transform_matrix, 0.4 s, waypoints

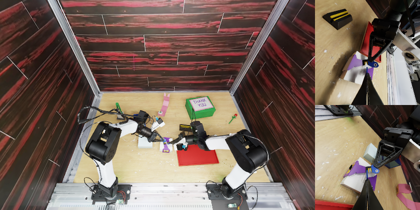R 252 -27 65, 5 92 -40, 76 23 61, 2. L 265 32 76, -21 -84 -50, -74 -20 64, 2. Camera -123 50 883, 64 1 -77, 0 -100 -1
right matrix: -0.651 0.758 0.050 0.252 0.333 0.226 0.916 -0.027 0.682 0.612 -0.399 0.065; gripper: 0.002
left matrix: 0.637 -0.743 -0.206 0.265 -0.505 -0.201 -0.839 0.032 0.582 0.639 -0.503 0.076; gripper: 0.002

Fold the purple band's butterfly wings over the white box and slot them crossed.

right matrix: -0.657 0.750 0.075 0.257 0.337 0.203 0.919 -0.027 0.674 0.630 -0.386 0.070; gripper: 0.000
left matrix: 0.642 -0.737 -0.210 0.262 -0.504 -0.199 -0.841 0.032 0.578 0.645 -0.499 0.074; gripper: 0.000
